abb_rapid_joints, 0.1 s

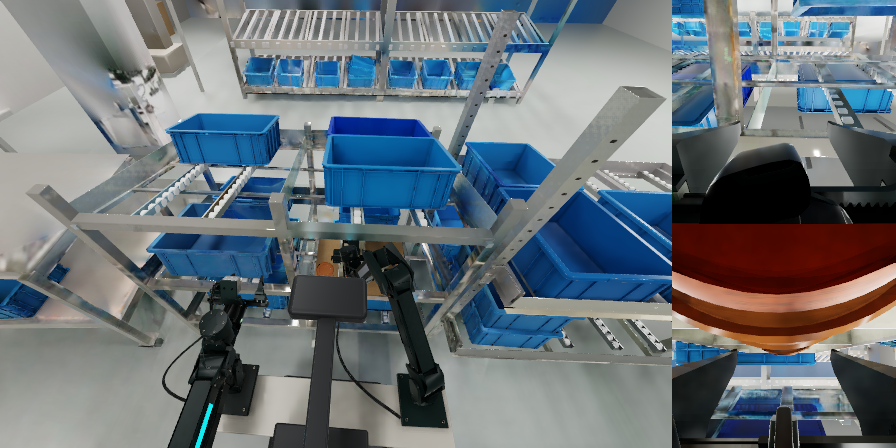R joints 27 141 69 36 24 15, 513 -71 39, 85 -1 -53, 1 100 0, 83. L joints 0 3 0 -3 1 -1, 245 255 259, 100 -3 -9, 3 100 -1, 84. Camera -113 -30 951, 65 3 -76, 5 -100 0
T_ROB_R: MoveAbsJ [26.9,140.9,68.8,36.4,23.7,15.1], vmax, fine, tool0;
T_ROB_R: g_MoveTo 83.2;
T_ROB_L: MoveAbsJ [0.3,3.0,0.0,-2.5,1.3,-0.5], vmax, fine, tool0;
T_ROB_L: g_MoveTo 83.8;

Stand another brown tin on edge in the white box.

T_ROB_R: MoveAbsJ [26.8,136.2,67.3,33.3,21.3,12.9], vmax, fine, tool0;
T_ROB_R: g_MoveTo 83.8;
